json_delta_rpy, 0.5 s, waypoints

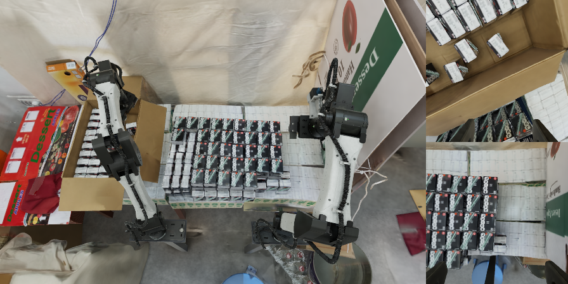R 278 -269 382, 47 2 -88, 1 -100 -1, 94. L 422 373 249, 21 6 -98, 90 -41 16, 56. Camera -124 21 1041, 47 1 -88, 2 -100 0

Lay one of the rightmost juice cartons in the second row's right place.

{"left": {"position": {"x": 52.7, "y": 50.6, "z": -82.0}, "rotation": {"roll": -8.4, "pitch": 5.4, "yaw": 35.2}}}
